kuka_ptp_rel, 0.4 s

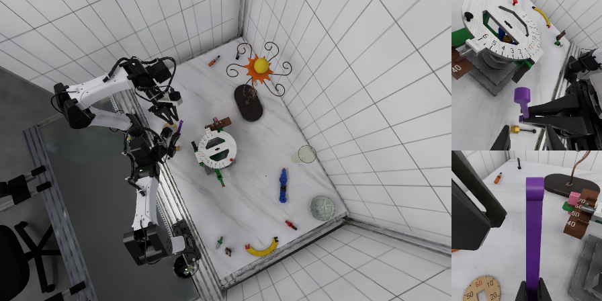R joints 80 103 71 -6 44 33, 196 141 162, 77 43 -46, 46 -89 -6, 10. L joints 9 73 61 -78 60 52, 217 188 218, 13 -86 -50, -74 -42 53, 32. Camera 297 -149 976, 8 16 -98, 89 -45 0

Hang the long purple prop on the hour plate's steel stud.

R: PTP_REL {A1 0.03, A2 -0.04, A3 -0.05, A4 0.01, A5 -0.15, A6 -0.13}
R: GRIP(0.0)
L: PTP_REL {A1 0.00, A2 -0.05, A3 -0.01, A4 0.00, A5 0.00, A6 0.01}
L: GRIP(32.0)
